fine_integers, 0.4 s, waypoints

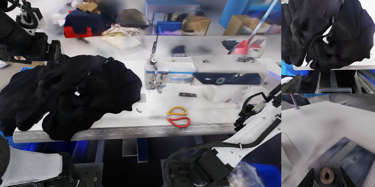R 261 -594 19, 67 -66 -34, -71 -71 0, 40. L 278 262 310, 45 1 -89, -1 -100 -1, 92. Camera -80 -9 565, 64 -5 -76, -5 -100 2
26121,-59409,1917,20948,-8670,14696,4024,27766,26161,31027,-30453,261,-7247,9180

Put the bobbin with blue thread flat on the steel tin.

23283,-49558,11880,21308,-7529,15328,4038,27772,26158,31038,-30452,262,-7256,9180
